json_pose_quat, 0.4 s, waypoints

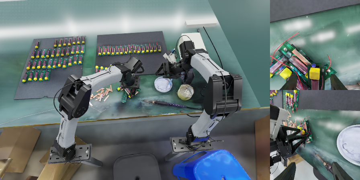R 347 -190 148, 16 67 -73, 14 -75 -65, 61. L 346 -33 59, 24 -20 -95, -23 -96 15, 56. Camera -134 -18 870, 48 -3 -87, -8 -100 -1
{"right": {"position": [0.347, -0.190, 0.148], "rotation": [0.355, -0.929, -0.039, -0.101], "gripper": 0.061}, "left": {"position": [0.346, -0.033, 0.059], "rotation": [0.089, 0.982, -0.104, 0.129], "gripper": 0.056}}

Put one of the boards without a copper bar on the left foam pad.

{"right": {"position": [0.348, -0.190, 0.148], "gripper": 0.060}, "left": {"position": [0.352, -0.039, 0.048], "rotation": [0.096, 0.981, -0.105, 0.133], "gripper": 0.055}}
